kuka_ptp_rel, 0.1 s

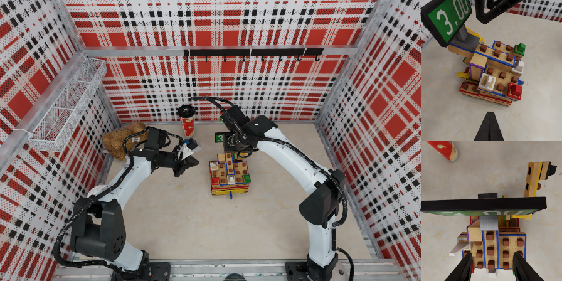R joints 39 115 120 -68 12 33, 394 -31 241, 47 12 -87, 7 -99 -10, 46. L joints -10 88 66 -33 48 46, 342 114 207, 25 -80 -55, -95 -30 1, 0. Camera -122 57 899, 64 0 -77, -1 -100 -1

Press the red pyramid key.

R: PTP_REL {A1 -1.40, A2 -1.13, A3 -1.03, A4 1.17, A5 -2.57, A6 0.14}
R: GRIP(46.8)
L: PTP_REL {A1 -2.58, A2 0.69, A3 2.55, A4 -2.50, A5 -2.26, A6 -0.43}
